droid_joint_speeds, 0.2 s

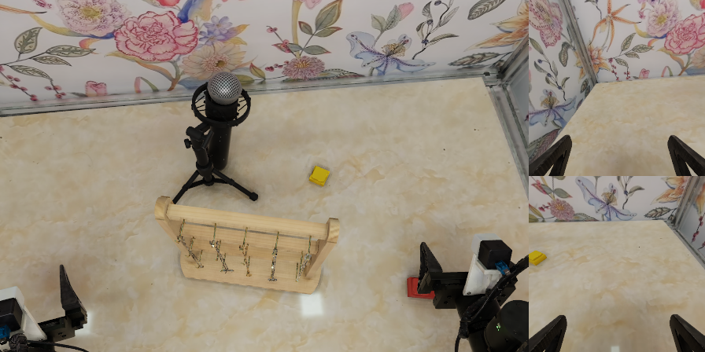R joints -3 88 14 54 1 0, 364 -324 88, 94 -7 -34, -7 -100 1, 93. L joints -1 88 11 71 -13 9, 361 340 142, 97 22 -9, 20 -96 -19, 93. Camera 233 -2 766, 39 -3 -92, -9 -100 -1

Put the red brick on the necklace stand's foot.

[-0.11, -0.08, -0.02, -0.10, -0.26, -0.10, 0.00, 0.00, 0.00, 0.00, 0.00, 0.00, 0.00, 0.00]
